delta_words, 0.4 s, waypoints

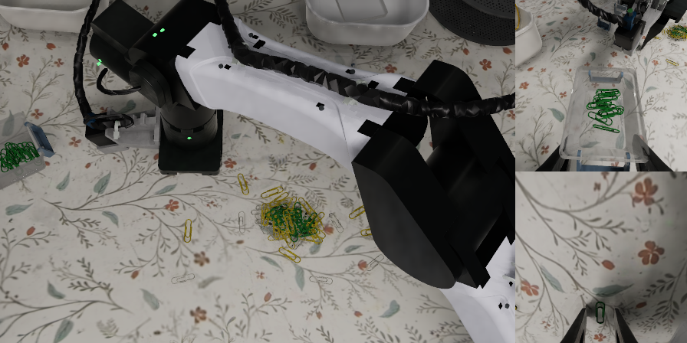R -43 691 280, 0 100 0, 0 0 100, 25. L -275 628 235, 69 58 43, 54 -1 -84, 56. Camera 704, 4 93 36, 100 -5 0

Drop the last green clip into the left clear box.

R right 1 down 3 near 2 tipaway 0 close 3 L tipaway 0 close 41
